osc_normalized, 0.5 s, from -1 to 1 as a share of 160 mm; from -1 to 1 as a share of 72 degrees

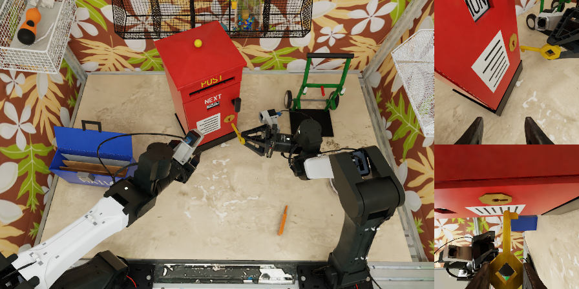R 377 -59 141, 15 99 -1, -4 -1 -100, 33. L 321 94 180, 75 -43 -50, -59 -77 -22, 45. Camera -5 10 855, 45 2 -89, 1 -100 -2

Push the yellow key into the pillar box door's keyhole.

[0.002, -0.001, 0.000, 0.003, -0.002, 0.001, 0.43, 0.000, 0.000, 0.000, 0.000, 0.000, 0.000, 0.02]
